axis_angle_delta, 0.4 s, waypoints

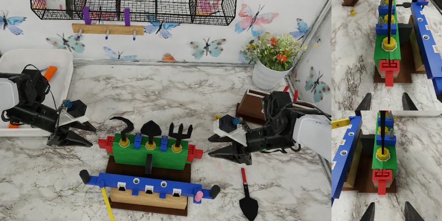R 314 -177 115, 12 81 -57, 99 -12 4, 41. L 346 156 114, -8 -82 -57, -99 12 -3, 42. Camera 1 -4 698, 59 -7 -80, -3 -100 6

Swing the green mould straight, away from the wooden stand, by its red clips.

right position: -0.8 0.0 -0.1; rotation: 0.01 1.00 0.01 2.4; gripper: 4.2
left position: -0.4 0.0 -0.4; rotation: -0.01 1.00 0.04 1.6
